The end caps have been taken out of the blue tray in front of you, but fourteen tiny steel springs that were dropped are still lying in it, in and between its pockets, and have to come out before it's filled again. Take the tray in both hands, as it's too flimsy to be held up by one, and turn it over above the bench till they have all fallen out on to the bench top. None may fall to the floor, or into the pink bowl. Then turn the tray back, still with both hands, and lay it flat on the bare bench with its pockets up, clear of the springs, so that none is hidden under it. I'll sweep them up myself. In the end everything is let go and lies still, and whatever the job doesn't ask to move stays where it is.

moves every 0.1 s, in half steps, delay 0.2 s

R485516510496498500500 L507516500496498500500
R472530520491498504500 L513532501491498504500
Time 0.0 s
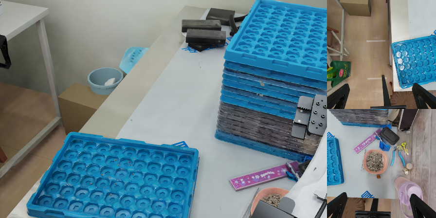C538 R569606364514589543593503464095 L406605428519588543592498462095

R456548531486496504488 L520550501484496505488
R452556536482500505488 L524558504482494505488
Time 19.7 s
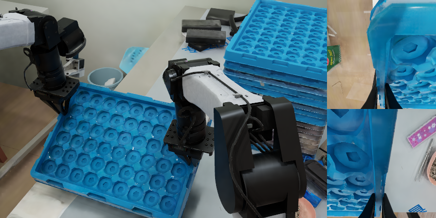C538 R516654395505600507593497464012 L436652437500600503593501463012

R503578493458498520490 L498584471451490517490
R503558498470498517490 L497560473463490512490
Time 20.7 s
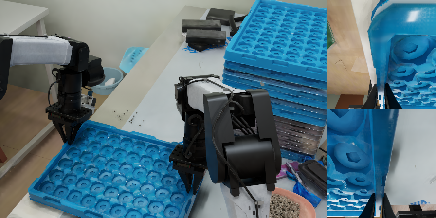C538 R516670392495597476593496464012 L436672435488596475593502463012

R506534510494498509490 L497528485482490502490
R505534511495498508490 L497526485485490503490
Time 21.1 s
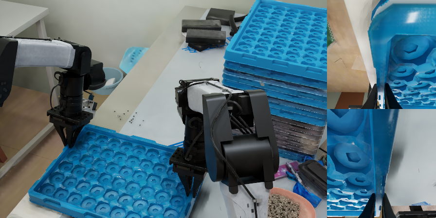C538 R516672391493596473593496464012 L436674434487595472593502462012

R506532513499498506490 L499524487487490501490
R506530513499498506490 L497522485487490501490
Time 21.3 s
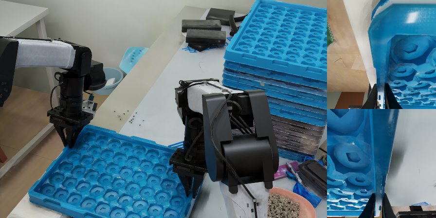C538 R516673391493596473593496464012 L436675434487595472593502462012

R508528512499498506490 L499520487488488500490
R506528513500498507490 L497520485487488501490
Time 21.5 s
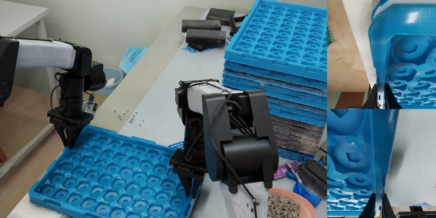C538 R516673391493596473593496464012 L436675434487595472593502462012

R506528513500498507519 L497520485487490501519
R505526511499498506519 L497518485488490500519
R506514510500500504515 L497508485490492499515
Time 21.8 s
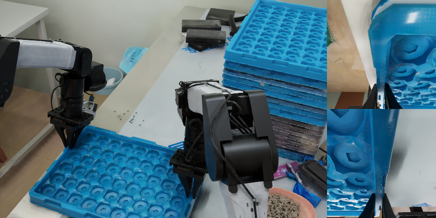C538 R516675392493596472594497465015 L436677434487595471593502464014

R518506505 L483500492494498506500
R518502505501504494500 L483500492494502506500
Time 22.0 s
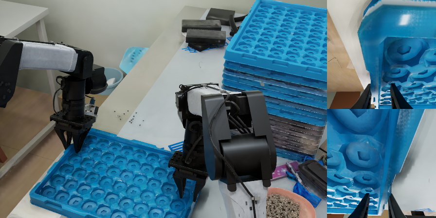C538 R514676392489595472594501467030 L438678434491595469595499467030

R515502505501504494500 L485500491494504506500
R514502503501504494500 L486500490494504506500
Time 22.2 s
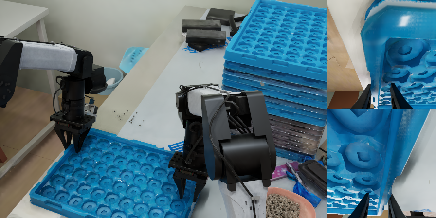C538 R514676392489595472594501467030 L438678434491595469595498468030

R511500502500504496500 L487498491496504505500
R512500500498502494500 L488498496499504506500
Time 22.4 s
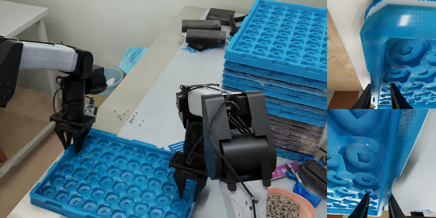C538 R515677393489596473594502467030 L438678433491594468595498468030

R509500496498502494500 L491498497
R507498496 L493500500
